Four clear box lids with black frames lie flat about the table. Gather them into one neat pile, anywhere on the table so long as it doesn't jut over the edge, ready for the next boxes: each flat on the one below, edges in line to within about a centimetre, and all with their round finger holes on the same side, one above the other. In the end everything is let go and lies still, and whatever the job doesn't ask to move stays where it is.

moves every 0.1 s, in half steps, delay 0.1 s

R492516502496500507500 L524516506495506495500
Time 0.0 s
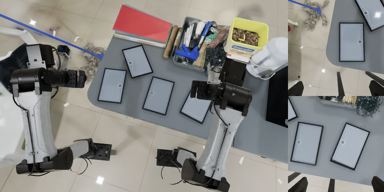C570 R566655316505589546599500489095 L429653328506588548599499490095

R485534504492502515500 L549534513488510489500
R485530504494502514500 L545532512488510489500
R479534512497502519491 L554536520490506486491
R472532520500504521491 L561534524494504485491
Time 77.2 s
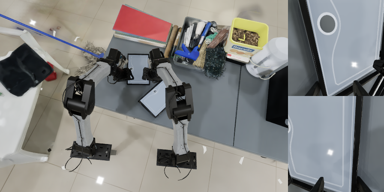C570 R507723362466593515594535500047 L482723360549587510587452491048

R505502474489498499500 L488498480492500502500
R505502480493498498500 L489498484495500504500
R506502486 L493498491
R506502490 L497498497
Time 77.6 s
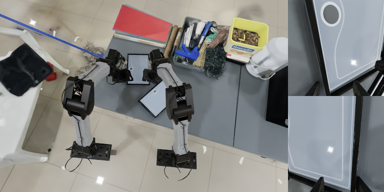C570 R507723359466593511594534500047 L481723357549587507587452493048

R505502495 L499498502
R503500497 L499498504
R503500497 L500498506
L500496506
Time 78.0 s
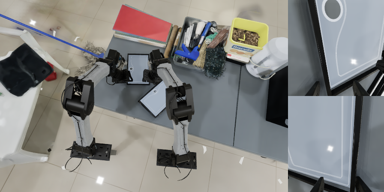C570 R507723358466593510594534500047 L481723357548587506588452493048

L500498506
L500496506
L500496506
L500496506
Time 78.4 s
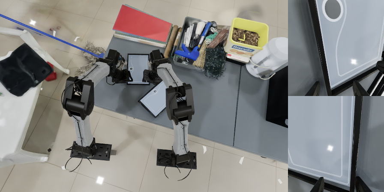C570 R508723358466593510594534500047 L481723357548588506588453493048

L501498504
L501498504
L501498504
R505500503 L497496505
R507498502 L495496505
R508496521505500505500 L496494522504498499500
R507496538509496510500 L497494540506498498500
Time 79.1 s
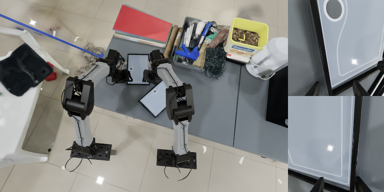C570 R508723358466594510594534500047 L480723357547588506588453493048

R508494556515496515500 L497494557508498500500
R506492573520494519500 L503496568510498497500
R500490587525492522500 L503510563506498498500
R496490595529492523500 L503518555501498498500
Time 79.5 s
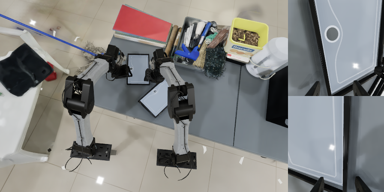C570 R511723361461592510592539500047 L480719366547587513588454491048

R490490598531490522500 L503518555501498498500
R487490593531490522500 L502514551503498497500
R487490585530492518500 L504514543
R486492577528492517500 L503514534
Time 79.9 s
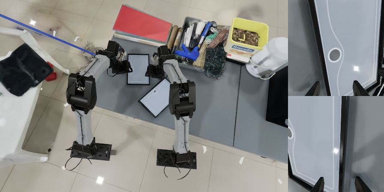C570 R512723369454588515589546504047 L480719373547587516588454491048

R487492570527492515500 L505516532501500498500
R487492570527492515500 L502516529
R487492566525494514500 L501518527
R489492565525494514500 L502516529
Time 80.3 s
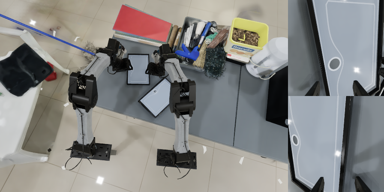C570 R511722372450585517587549507047 L480719376546587517589455490048

R490492559522494512500 L503518524
R486498552521496509500 L507522517
R483502549519496507500 L509528510
R483502544519496507500 L508526508
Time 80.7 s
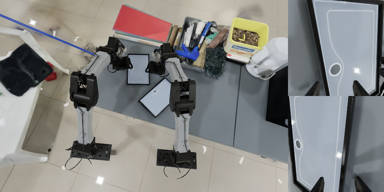C570 R511722375448583519585551509047 L480719378546587517589455490048

R487502543518498505500 L509524510
R489502543516498506500 L507522510
R491502540516498506500 L507520510
R491502540516498506500 L507520510
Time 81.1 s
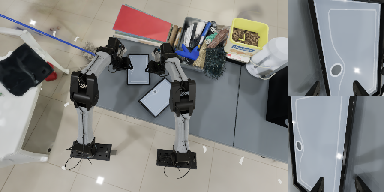C570 R511722375448583520585552510047 L480720378546587517589455490048

R491502540516498506500 L507520510
R491502536514498504500 L508518508
R493502527511498503500 L506508507
R496504516507498502500 L506498507
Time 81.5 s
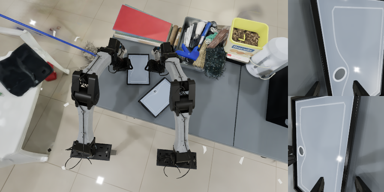C570 R510722379446581524584553513046 L480723379546587516589455491048

R498504509 L506498507
R499504504 L507498504
R501504502 L505498503
R500504500
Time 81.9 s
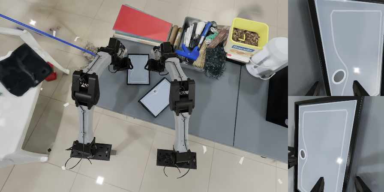C570 R510722380445580525583553514046 L481723380547587516588454490048

R502504499
R501504498
R501504498
R501504498
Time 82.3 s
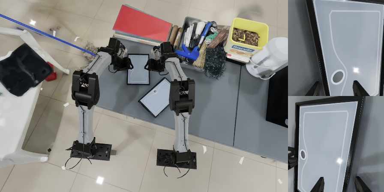C570 R510722380445579525583553515046 L481722380548586517588453491048

R501504498
R501504498
R501504498
R503510495497500497500 L497504497
R506514492495500495500 L496508495499498502500
R500516492495500495500 L502510493
R493518491493500498500 L508514492
R488522487493500498500 L509516487496500501500
R482526482491500498500 L512522484494500502500
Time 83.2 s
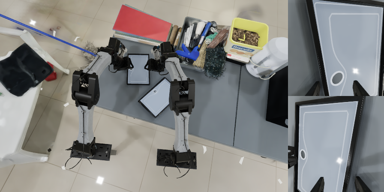C570 R510722380445580524583553515046 L482722380548586518588453491048

R476524482492498500500 L519520480494502500500
R469522480490496503500 L524518481493504498500
R462512484493494504500 L525506485497506497500
R459502487496494507500 L526494490500506494500
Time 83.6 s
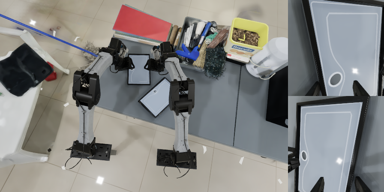C570 R509722381445580525583553515046 L484722380549586517587452491048

R457482481494494508500 L525476487500506494500
R454464476494492510500 L528456482498508492500
R456442475493494510500 L529436477498510492500
R456420477493496510500 L532418474498510492500
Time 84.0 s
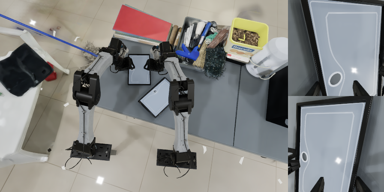C570 R509722380446581523584552515046 L484721379548586516588452492048

R463400488501502512500 L539404468501516489500
R470384496510508512500 L545390462503522489500
R488372479516518512500 L563384443505534488500
R503350460520528513500 L577378428508544485500
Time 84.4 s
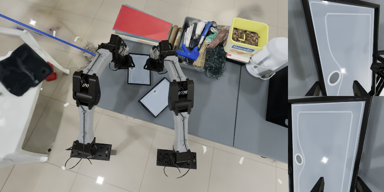C570 R510719375449583521586551505046 L486712377549586511587452487048

R498350470525522514500 L568400433506538486500
R485358506531514514500 L554424447504528486500
R488376503532516516500 L555440445503530487500
R496396470525522516500 L566446431503536487500
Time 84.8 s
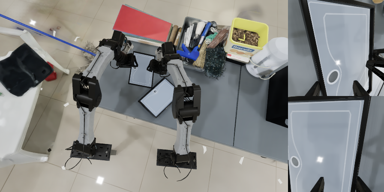C570 R514712372453584529587549498046 L489706373550586508585452479048

R500396456521522517500 L572444425503538487500
R508382462527526515500 L576446422503540487500
R511382466532528516500 L575446421502542485500
R507394465529526515500 L571446422502540485500
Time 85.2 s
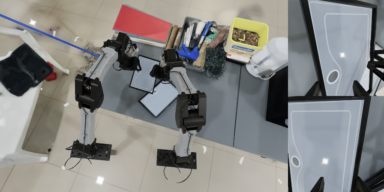C570 R519710359460585533587547484046 L496706366550586499581452467048

R511402464529530515500 L575448419502540485500
R512408463529532515500 L576450416502542485500
R510414468529528515500 L571452420500540485500
R514416467529530513500 L574454415500540485500
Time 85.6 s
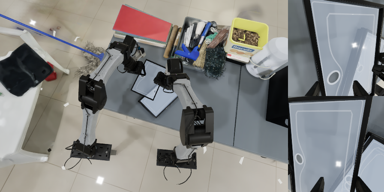C570 R525708347467586539584545470046 L503706358549587491576452455048

R515420467530532512500 L574458415500542485500
R513426473529528513500 L568462418498538486500
R517430470530532512500 L574470415498540484500
R520436469530534512500 L578480416499542484500
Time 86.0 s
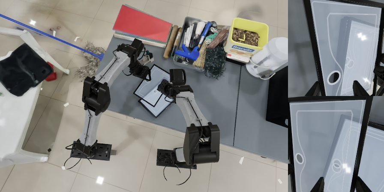C570 R530707338476586544580544458046 L510706351548587486568453443048

R512438478530528512500 L570482424498536484500
R513450480532528512500 L569500422496536487500
R514464482533528514500 L569518420495536489500
R509466487533522514500 L562524424493532490500
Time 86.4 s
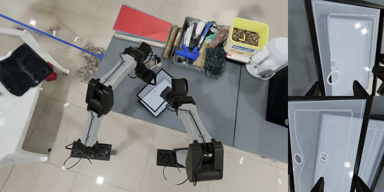C570 R535709327484586549573544447046 L517706345547586482557454432048

R497470505530512512500 L547534437490522493500
R487472527530502512500 L529536454488512493500
R481476536530496512500 L515538467488506493500
R483482534528496511500 L512538468488506495500
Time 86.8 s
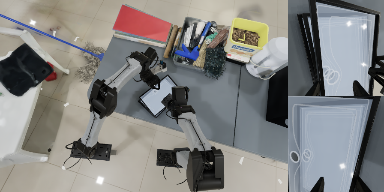C570 R537715322487587548570543443046 L521711341547586479553454429048

R484486525521496509500 L506536469487504499500
R487490514517496508500 L500532469488504501500
R488494508512498507500 L498528465487504504500
R493500498508498506500 L494522471488504503500
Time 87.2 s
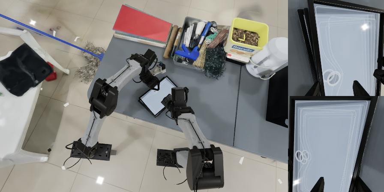C570 R537716323487585551570544444046 L521715342547586480553455429048

R497502488504500505500 L492520473489502505500
R496504487 L490520474489502505500
R500502485 L489516476489502505500
R501500483 L486514481491502505500
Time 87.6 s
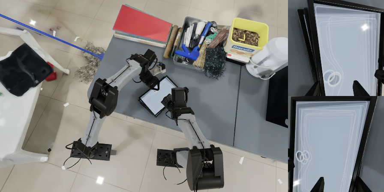C570 R537716324487584552570545445046 L521715342547586480553455429048

R503500481501500504500 L484512486491502505500
R505500480 L483508490493502504500
R509498479 L484506494495502504500
R506498477 L485504492495502504500
